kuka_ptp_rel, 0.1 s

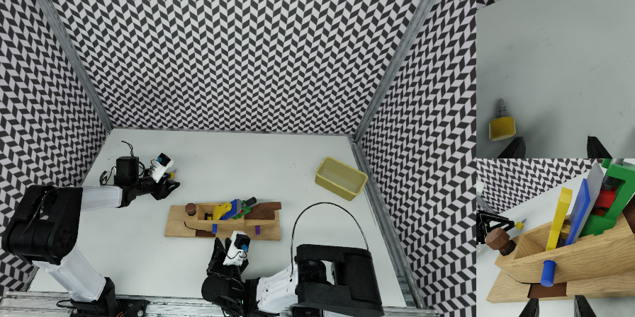R joints 85 99 28 39 65 59, 181 1 88, 93 27 -24, 13 -87 -47, 29. L joints -2 98 44 13 31 26, 410 203 68, 62 -54 -57, -66 -75 -1, 50. Camera -110 -51 817, 65 2 -76, 4 -100 1

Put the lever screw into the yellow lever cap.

R: GRIP(29.7)
L: PTP_REL {A1 0.67, A2 0.75, A3 -0.95, A4 2.55, A5 -0.80, A6 -1.35}
L: GRIP(50.3)
